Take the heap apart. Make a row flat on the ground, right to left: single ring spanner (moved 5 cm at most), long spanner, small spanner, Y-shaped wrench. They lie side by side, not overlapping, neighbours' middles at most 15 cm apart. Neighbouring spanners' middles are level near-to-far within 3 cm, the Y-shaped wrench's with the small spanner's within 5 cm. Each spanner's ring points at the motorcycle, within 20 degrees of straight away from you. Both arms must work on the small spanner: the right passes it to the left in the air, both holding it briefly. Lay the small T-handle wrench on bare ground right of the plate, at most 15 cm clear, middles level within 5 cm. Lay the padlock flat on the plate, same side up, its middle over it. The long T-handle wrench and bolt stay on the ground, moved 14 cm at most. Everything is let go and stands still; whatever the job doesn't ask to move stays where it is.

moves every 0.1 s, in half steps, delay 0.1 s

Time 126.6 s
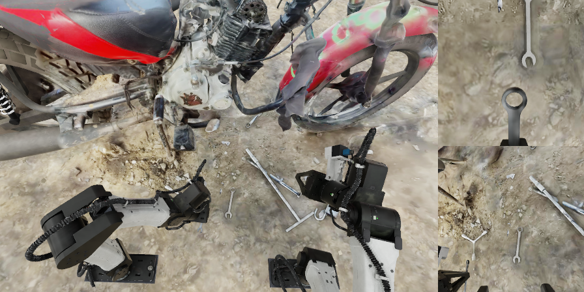C558 R563658325471569566590543495035 L492723321535590526593471477006

R581492483471510445500 L464580500500518559495
R571492481473506452500 L468572524497510548495
R563492480473504456500 L473562545498500535495
R556492480476502461500 L477556562499494525495
R542492483482500472500 L472540547499492519495
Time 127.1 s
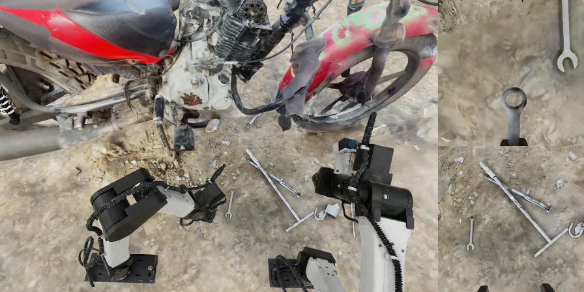C558 R574658324494584554598517485035 L492736326514596524595494470006

R533494486487500476500 L474540548498492516495
R528498489490500481500 L481538553498490512495
R529500491490500481500 L487546570497486509495
R523496496493498485500 L481538551497488509495
R520500497494498487500 L483540547497488509495
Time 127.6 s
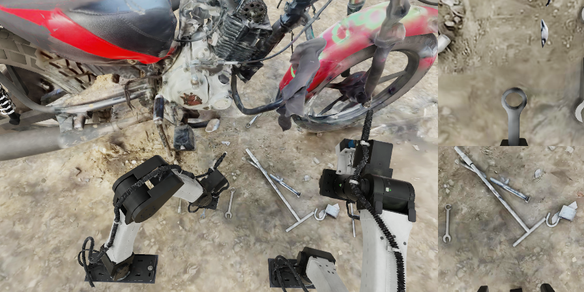C558 R579659322503588547599505485035 L493742340509596526597497477006

R518504498495500490500 L484544545495490509495
R515506499497500490500 L486548550495488509495
R513514498496500492500 L476556532494490511495
R511520500496500492500 L472558507494494511495
R512516502498500493500 L473558492494498511495
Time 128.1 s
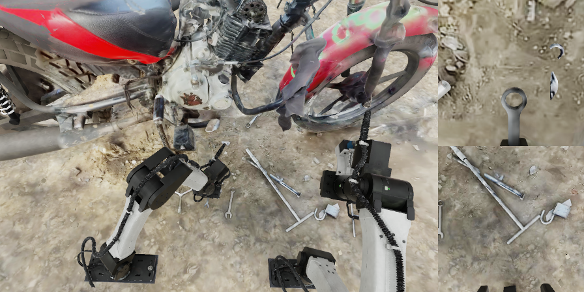C558 R580661321505590544599502485035 L495749351508596527598497482006

R511506506503500492500 L477550492495498509495
R512496509507500494500 L484540498498498506495
R511492510507500494500 L487528502
R509492510507500494500 L485528501
R509492510507500494500 L484530498
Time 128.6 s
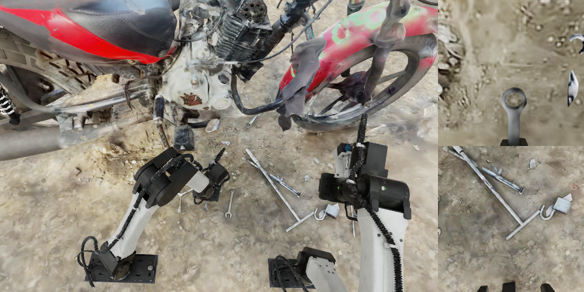C558 R580664320505591542599502485035 L494755350506597525598499482006

R509492510507500494500 L482530498498496506495
R509492510507500494500 L482532498498496506495
R510494508505500493500 L482532498498496506495
R510494508505500493500 L482530498499496504495
R508494507504500495500 L481526495498496506495
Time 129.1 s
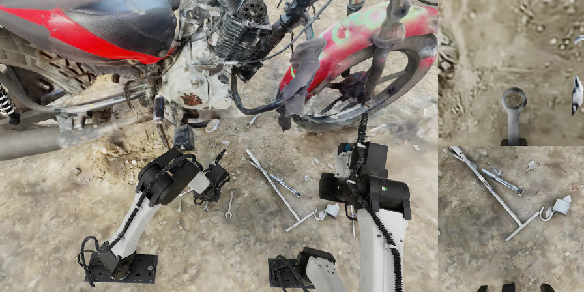C558 R580663321506590543599501484035 L494758350506597525598499482006

R508496507 L481520495498496506495
R506496507 L481518495498496506495
R506496507 L481516495498496506495
R507496505 L481516495498496506495
R507496505 L481516495498496506495
R507496505 L481516495498496506495
R507496505 L481516495498496506495
R507496505 L481516495498496506495
R507496505 L484510496
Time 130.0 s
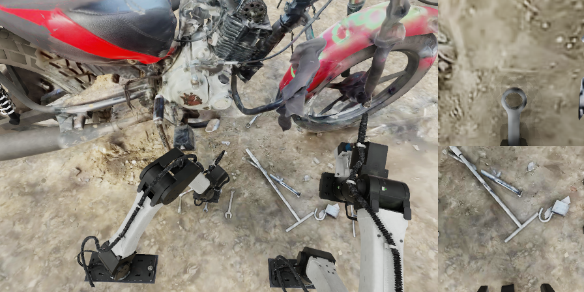C558 R580663321506590544599501485035 L493760350505597524598500482006

R505498504 L490506498
R503498503 L492502497
L492502497
L492502497
L492502497
L494502498
L494502498
L495502496
L495502496
L495502496
